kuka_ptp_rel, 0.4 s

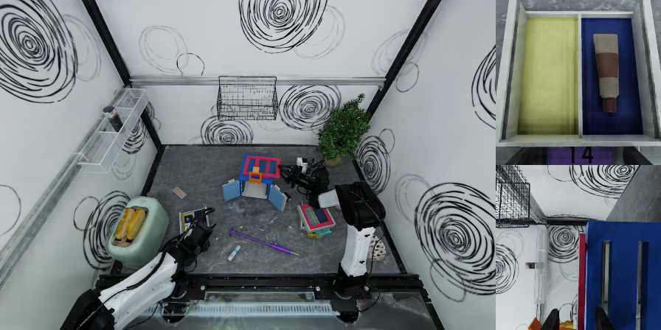R joints 9 118 50 69 -48 90, 458 -103 153, 54 84 1, 1 1 -100, 30. L joints -36 45 13 -33 -26 -44, 185 272 24, 55 16 -82, 28 -96 0, 69. Camera -126 52 888, 64 0 -77, 0 -100 1

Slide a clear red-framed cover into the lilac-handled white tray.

R: PTP_REL {A1 -0.13, A2 0.08, A3 -0.04, A4 0.09, A5 -0.10, A6 0.00}
R: GRIP(30.1)
L: PTP_REL {A1 -0.48, A2 0.06, A3 0.07, A4 -0.34, A5 -0.37, A6 -0.66}
L: GRIP(69.8)
